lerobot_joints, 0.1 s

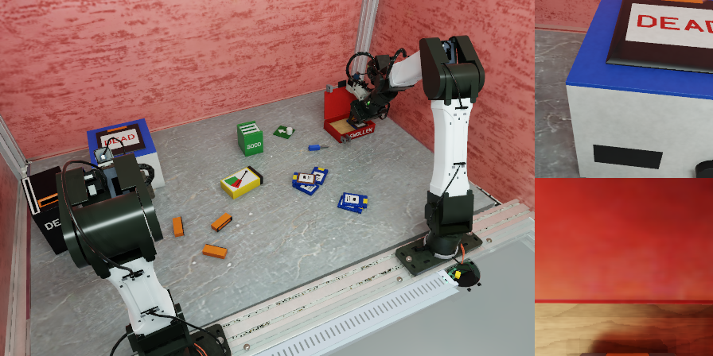R joints -16 119 79 -17 -11 -16, 493 -413 35, 56 3 -83, 5 -100 0, 42. L joints 2 85 21 47 -2 -1, 392 326 123, 96 7 -28, 8 -100 1, 94. Camera -322 261 701, 68 -30 -67, -41 -91 -1
{"right_j1.pos": -15.7, "right_j2.pos": 119.3, "right_j3.pos": 79.3, "right_j4.pos": -17.5, "right_j5.pos": -10.5, "right_j6.pos": -15.5, "right_grip.pos": 44, "left_j1.pos": 2.1, "left_j2.pos": 84.9, "left_j3.pos": 21.4, "left_j4.pos": 47.4, "left_j5.pos": -2.4, "left_j6.pos": -1.2, "left_grip.pos": 100}

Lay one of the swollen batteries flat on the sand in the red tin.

{"right_j1.pos": -15.7, "right_j2.pos": 119.2, "right_j3.pos": 79.4, "right_j4.pos": -18.0, "right_j5.pos": -10.2, "right_j6.pos": -15.7, "right_grip.pos": 53, "left_j1.pos": 2.1, "left_j2.pos": 84.9, "left_j3.pos": 21.4, "left_j4.pos": 47.4, "left_j5.pos": -2.4, "left_j6.pos": -1.2, "left_grip.pos": 100}
